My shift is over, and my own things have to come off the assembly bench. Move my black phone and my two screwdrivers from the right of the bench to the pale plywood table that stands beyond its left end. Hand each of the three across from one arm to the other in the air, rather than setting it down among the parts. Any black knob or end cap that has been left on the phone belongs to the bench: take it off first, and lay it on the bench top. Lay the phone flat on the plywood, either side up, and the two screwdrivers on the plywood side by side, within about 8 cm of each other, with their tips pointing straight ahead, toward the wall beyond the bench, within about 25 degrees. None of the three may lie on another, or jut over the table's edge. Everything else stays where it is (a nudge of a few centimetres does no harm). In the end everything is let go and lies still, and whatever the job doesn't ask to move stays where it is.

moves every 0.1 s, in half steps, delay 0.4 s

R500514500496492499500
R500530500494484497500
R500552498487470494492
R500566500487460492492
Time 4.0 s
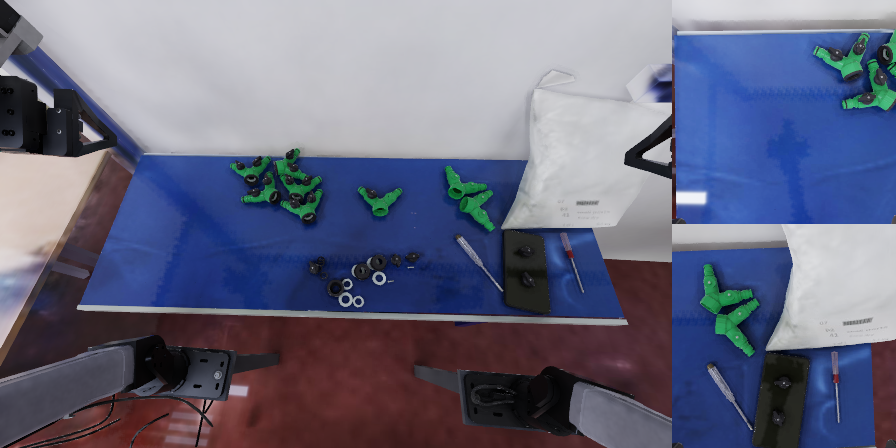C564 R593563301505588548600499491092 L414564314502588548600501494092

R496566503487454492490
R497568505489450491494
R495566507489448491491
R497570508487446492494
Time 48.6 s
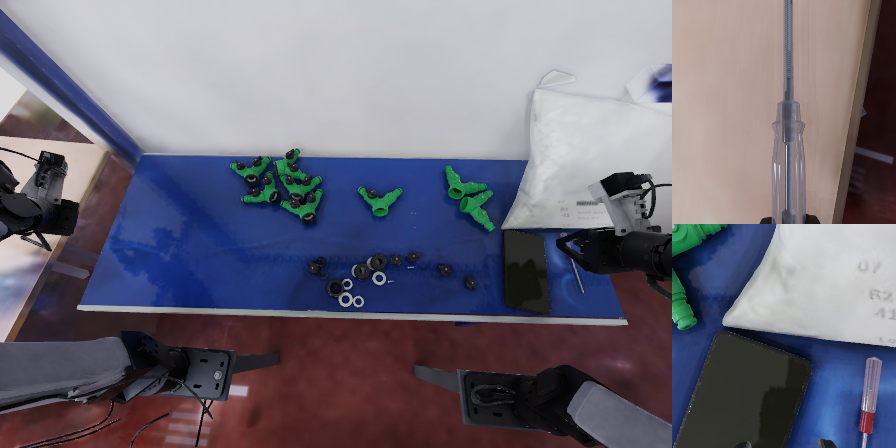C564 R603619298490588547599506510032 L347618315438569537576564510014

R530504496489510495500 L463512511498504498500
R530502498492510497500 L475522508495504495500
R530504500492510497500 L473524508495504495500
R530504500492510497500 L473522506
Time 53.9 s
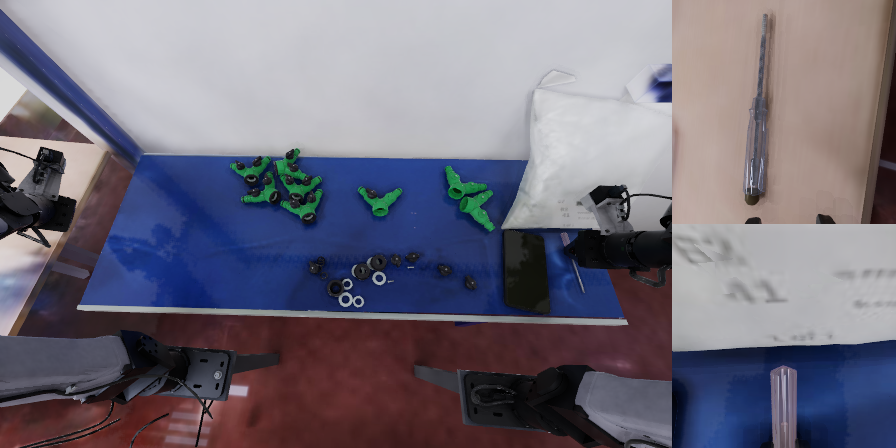C564 R616636300501595533600501495010 L345616318437566541574567508026

hold
hold
hold
hold
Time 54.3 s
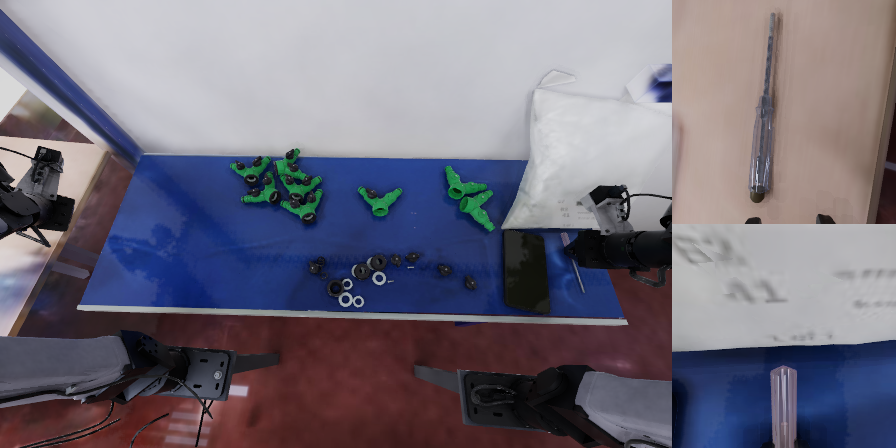C564 R617636300501595533600501495010 L345616318436565540574567509026

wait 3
R500482500 L518498500499500492500
R500464500502498500500 L534494499500502486500
R496436499510492503500 L560488498498502474500
R492408501518484501500 L576476496499502466500
R481392509529474504500 L586472496498500460500
R469390510535468507500 L593468497500500458500
R445406510538462511500 L596474495498500454500
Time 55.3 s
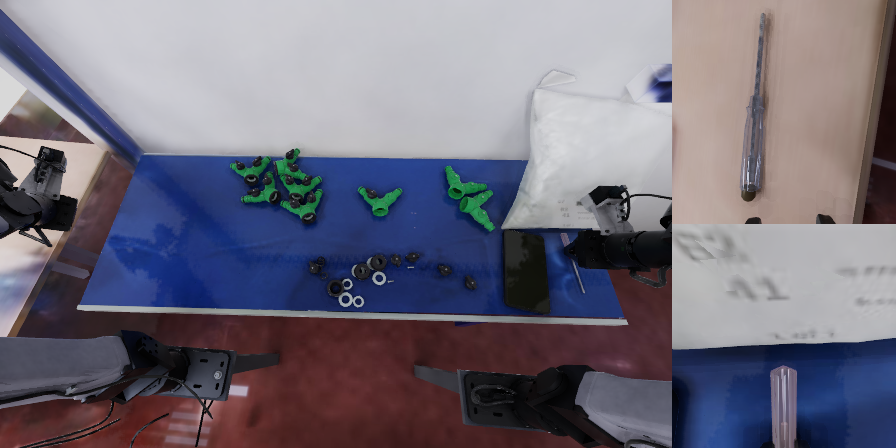C564 R616636299500595532600501495010 L347616318438567540575565509026

R427418512538460511500 L602480490495502450500
R413430516540458511500 L602480490495500450500
R403442517538460513500 L604480490495500450500
R393456515536458515500 L606478489495500450500
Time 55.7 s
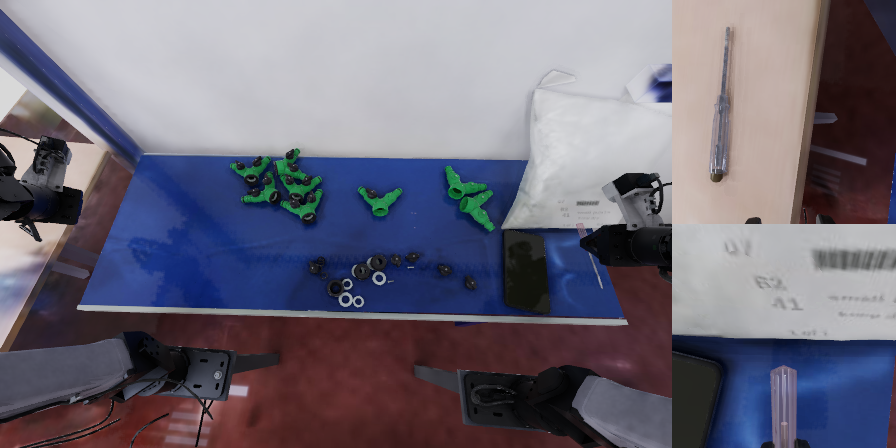C564 R614622300497590544600501505010 L360611318450576541585552509026

R390458519536460513500 L606476489495500450500
R394456521538462513500 L606474489495500448500
R401450526542462510500 L608474491495500448500
R407446529546464510500 L608472491495500448500
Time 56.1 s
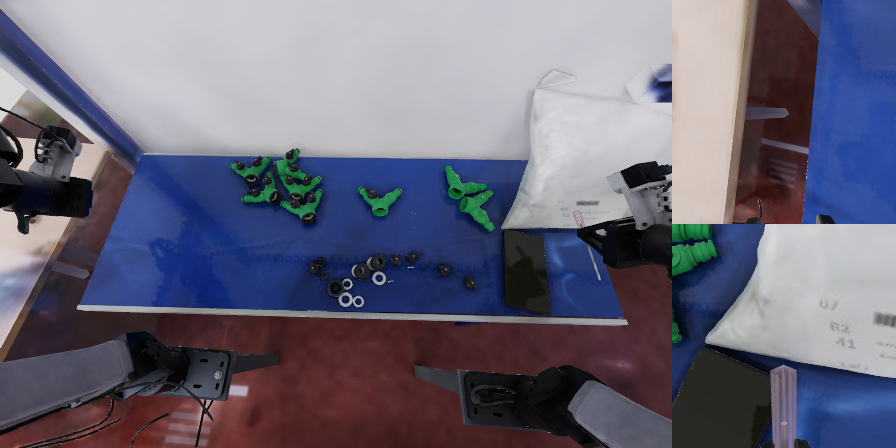C564 R605614301488582556598502519010 L372609319464584540593536508026

R409446531546466510500 L610472491495500448500
R407444531546468510500 L610470489495500448504
R410440533546468512500 L610470489493500448500
R410438533546468512500 L608466489491498449500
